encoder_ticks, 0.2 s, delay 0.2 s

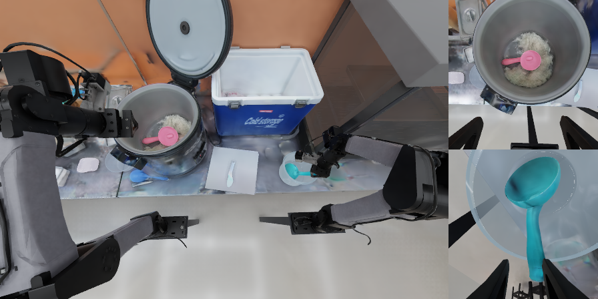R joints -13 98 46 -45 5 -72, 214 -368 170, -14 -5 -99, 86 -51 -10, 41. L joints 12 77 99 -83 6 10, 278 358 494, 47 2 -88, 2 -100 -1, 92. Camera 30 67 882, 40 -2 -92, -3 -100 1
1902,3158,2568,1535,2109,1227,41,2189,2923,3172,1099,2112,2167,92

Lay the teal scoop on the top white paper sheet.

1897,3151,2568,1570,2114,1222,41,2189,2923,3172,1099,2112,2167,92
